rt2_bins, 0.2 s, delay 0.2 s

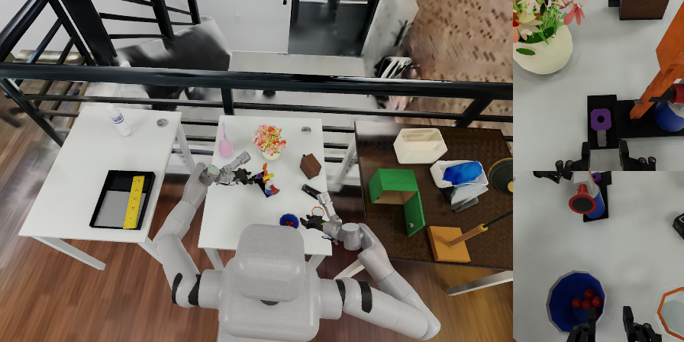R 352 -166 106, 52 52 -67, 51 -82 -24, 30. L 586 92 52, 40 -66 -64, -85 -52 0, 31. Camera -130 26 1279, 52 3 -85, 5 -100 0

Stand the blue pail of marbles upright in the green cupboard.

0 129 128 129 128 128 128 152 128 128 128 128 128 128 147
